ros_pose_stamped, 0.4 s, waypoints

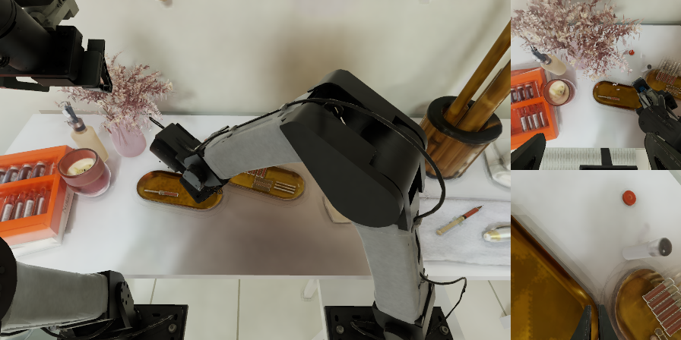R 315 107 36, 59 6 -81, 54 -77 33, 8. L 271 273 320, 47 1 -88, 0 -100 -1, 92. Camera -89 7 573, 62 0 -78, 1 -100 1
right_pose: {position: {x: 0.3153, y: 0.1071, z: 0.0356}, orientation: {x: 0.893, y: 0.328, z: 0.300, w: 0.076}}
right_gripper: {position: 0.0081}
left_pose: {position: {x: 0.2710, y: 0.2730, z: 0.3203}, orientation: {x: -0.970, y: 0.000, z: -0.242, w: 0.003}}
left_gripper: {position: 0.0922}

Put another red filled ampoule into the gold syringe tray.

right_pose: {position: {x: 0.3811, y: -0.0016, z: 0.0664}, orientation: {x: 0.925, y: -0.062, z: 0.359, w: 0.111}}
right_gripper: {position: 0.0080}
left_pose: {position: {x: 0.2711, y: 0.2730, z: 0.3204}, orientation: {x: -0.970, y: 0.000, z: -0.243, w: 0.003}}
